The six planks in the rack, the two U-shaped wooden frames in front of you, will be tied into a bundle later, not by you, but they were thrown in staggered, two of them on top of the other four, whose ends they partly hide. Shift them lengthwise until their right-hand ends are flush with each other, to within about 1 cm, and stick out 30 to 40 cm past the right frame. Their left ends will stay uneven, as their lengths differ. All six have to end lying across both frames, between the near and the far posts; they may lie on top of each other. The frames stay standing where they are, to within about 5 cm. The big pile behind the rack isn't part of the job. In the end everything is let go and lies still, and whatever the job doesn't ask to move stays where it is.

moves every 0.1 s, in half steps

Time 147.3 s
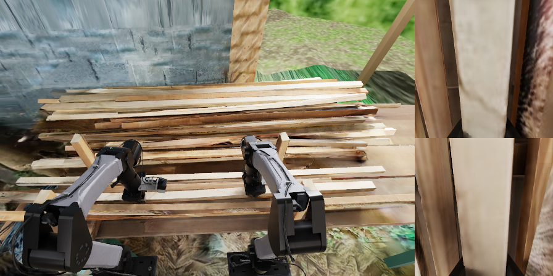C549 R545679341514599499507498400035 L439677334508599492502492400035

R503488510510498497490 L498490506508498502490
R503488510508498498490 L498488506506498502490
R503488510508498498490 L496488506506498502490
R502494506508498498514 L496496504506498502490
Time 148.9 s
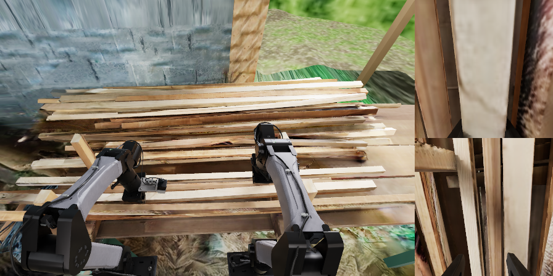C549 R551658350514594531500532405046 L439678334508599493502493400035

R532424534525494488500 L498498504
R544426525521486483500 L498498504
R560414526521480477500 L498498504
R550424523519482479500 L498498504
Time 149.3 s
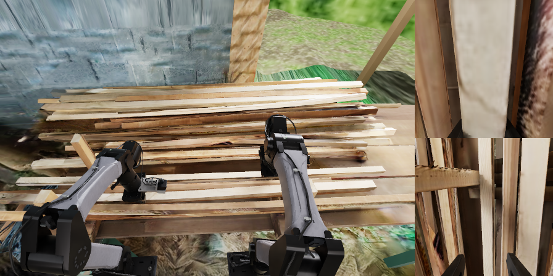C549 R558649353518590539505539408046 L439678334508599494502494400035

R549426517516480475500 L498498504
R553428515514478473500 L498498504
R567416516516476471500 L498500504
R553426515516480475500 L498500504
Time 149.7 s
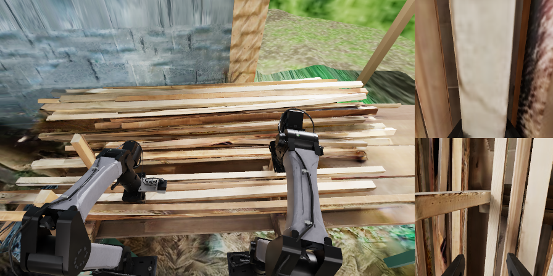C549 R567641354524587544515541410046 L439678334507600494502494400035

R555434515512478475500 L498500504
R559440514512476475500 L498500504
R575430517514476473500 L498500504
R552442525515478479500 L498500504
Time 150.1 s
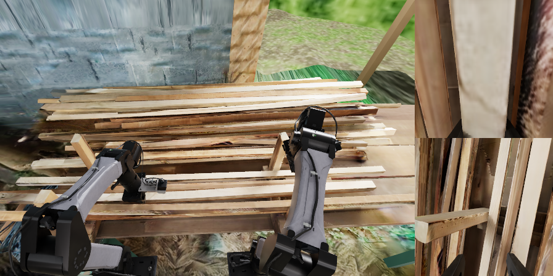C549 R578636351531584545523539411046 L439678334507600494502494400035

R552452531509478481500 L498500504
R562462532505480484500
R582464531501484482500
R566466526503486484500
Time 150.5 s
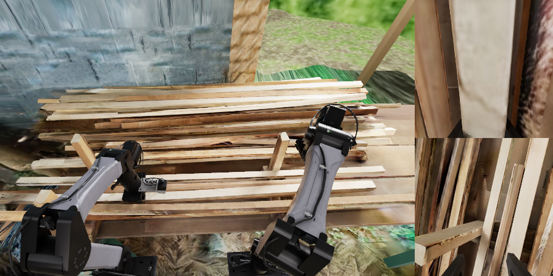C549 R588634351534584542529534410046 L439678334507600494502494400035

R564468526503484484500
R570470524501484484500
R588472523499484482500
R568476524501486484500
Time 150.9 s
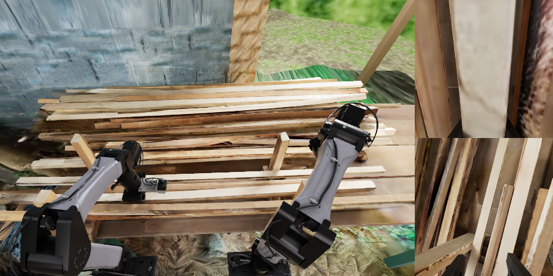C549 R600634350537585538532526409046 L439678334507600494502494400035

R568476524501484484500
R574472525503484482500
R594470524501486480500
R576474525503488482500
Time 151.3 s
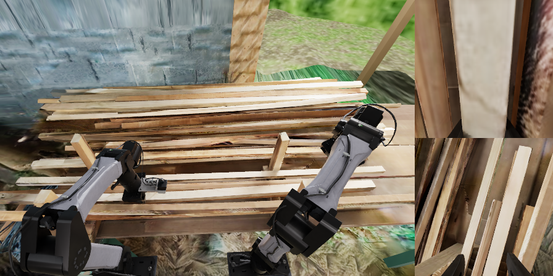C549 R611635349540586533535519408046 L439678334507600494502494400035

R578476527503486482500
R584476525503488480500
R602476522503490478500
R582478525505490482500
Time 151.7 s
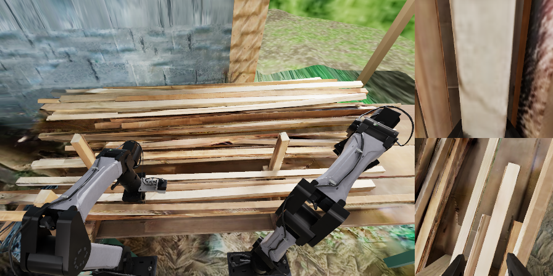C549 R621636347542586529538513408046 L439678334507600494502494400035

R584480525505488482500
R590478523505488482500
R603480518505490480500
R586482523507490482500
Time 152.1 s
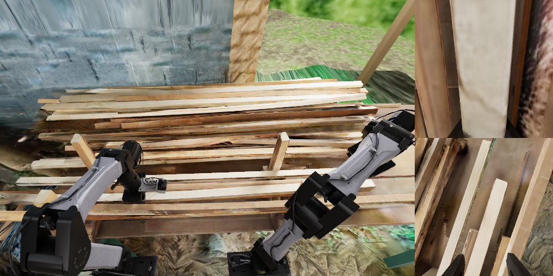C549 R633638345544586526539508408046 L439678334507600494502494400035

R584486523507490484500
R590484525507490482500
R601484520507490482500
R587486521507490484500
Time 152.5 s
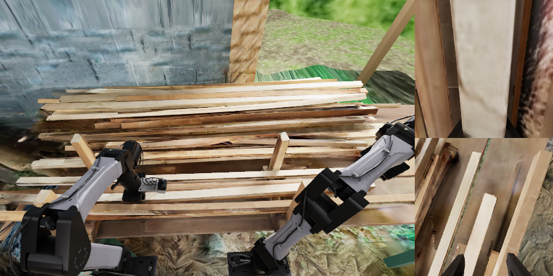C549 R644640343546586523539504408046 L439678334507600494502494400035

R578486523507490484500
R568482528507490484500
R566480528507490484500
R562482526507492484500
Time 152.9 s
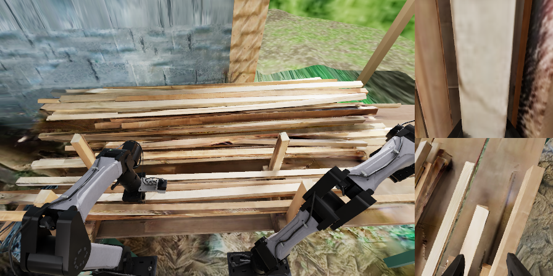C549 R652641342547585522541501409046 L439678334507600494502494400035

R554484523507492486500
R548484523507494488500
R546482523509494487500
R542484523509494487500
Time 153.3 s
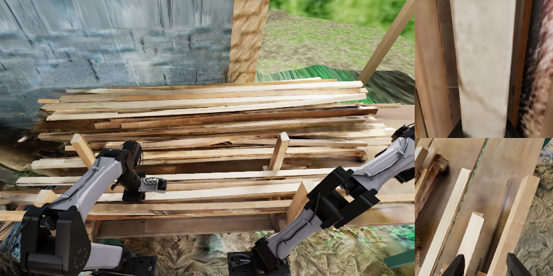C549 R656641342549585522541499409046 L439678334507600494502494400035

R537488522507494490500
R540486524507494490500
R538484526509494489500
R528486524507494492500
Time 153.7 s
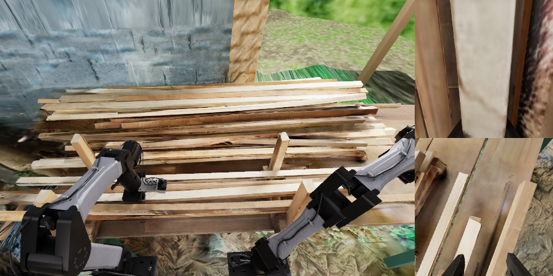C549 R659641341550584521542499409046 L439678334507600494502494400035

R520488525507494492500
R518486525507494492500
R518488525508494494500
R518488525510494493500
R518488525510494493500
R516488525510494493500
R516488525508494494500
R516488525508494494500
R516488525510494493500
R516488525510494493500
R516488525510494493500
R516488525510494493500
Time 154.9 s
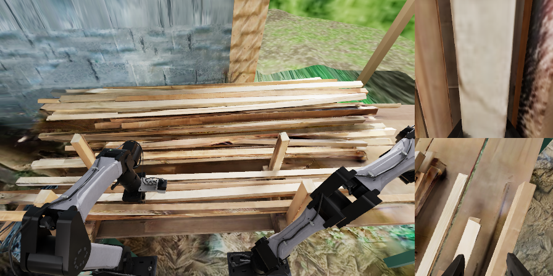C549 R659641342550584522542498409046 L439678334507600494502494400035

R516488525508494494500 L504494500
R517488523508496494500 L510490499
R515490519506498494500 L514490501
R511492517506498494500 L520490503
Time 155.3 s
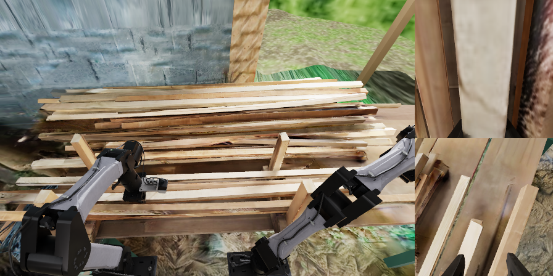C549 R660641343550583523543499410046 L440678334506600495503495400035

R511490515506498494500 L520490503
R511492515506498494500 L516492501
R511490515506498494500 L512492499
R511492515506498494500 L508498500
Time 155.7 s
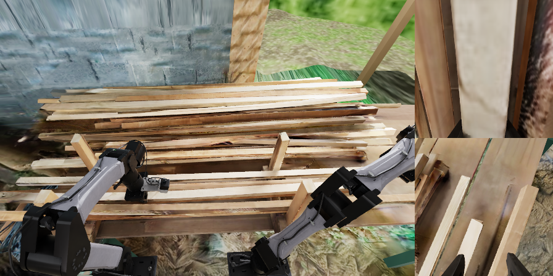C549 R660641343550583523543500410046 L441677335505600496503495400035

R511492515506498494500 L506502500
R511492515506498494500 L506504500
R509492515506498494500 L506504498
R509492513504498494500 L506504498
R507494512 L506504496
R505496510 L506504496
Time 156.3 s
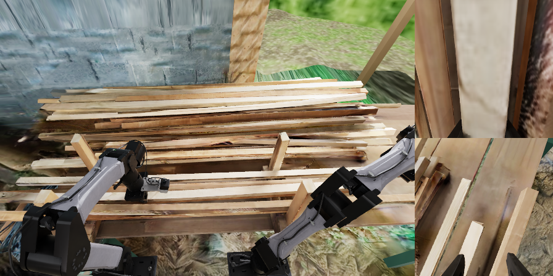C549 R661640343551582524543500410046 L441678335505600496503495400035

R507496510 L506504496
R507496510 L506504496
R507496510 L506504496
R507496510 L506504496
R507496510 L506502496
R507496510 L506502496
R507496510 L506502496
R506496508 L506502496
R504498506 L506502498
R502500504 L506502498
